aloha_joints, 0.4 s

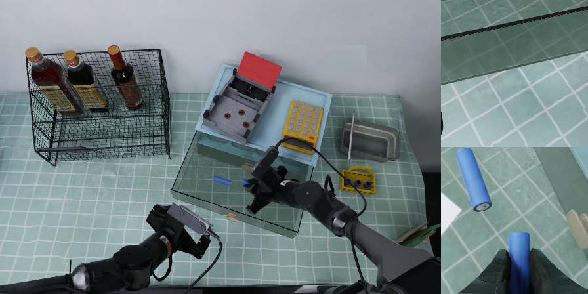R joints 25 84 -37 60 18 -79, 280 -89 106, 39 50 -78, 78 -62 -1, 14. L joints -70 69 -31 48 29 -75, 176 67 140, 54 -35 -77, -55 -84 0, 99. Camera -1 1 937, 43 -1 -90, 0 -100 1
[-1.224, 1.206, -0.539, 0.842, 0.509, -1.303, 0.99, 0.430, 1.463, -0.642, 1.049, 0.309, -1.387, 0.14]

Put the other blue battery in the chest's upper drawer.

[-1.224, 1.206, -0.539, 0.842, 0.509, -1.303, 1.00, 0.430, 1.465, -0.642, 1.053, 0.307, -1.391, 0.11]
